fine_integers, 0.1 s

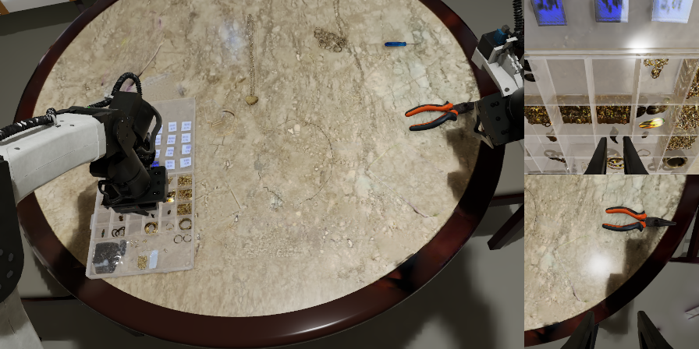R 420 -287 168, 39 14 -91, 34 -94 0, 40. L 349 265 22, -2 0 -100, 13 -99 0, 15. Camera 10 -17 727, 50 10 -86, 5 -99 -9
42008,-28704,16783,-29596,-5214,-6379,3994,34868,26475,2225,31313,1966,-244,1513

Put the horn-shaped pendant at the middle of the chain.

42022,-28691,16803,-29593,-5219,-6388,4036,34751,26585,1974,31331,1907,-368,1600
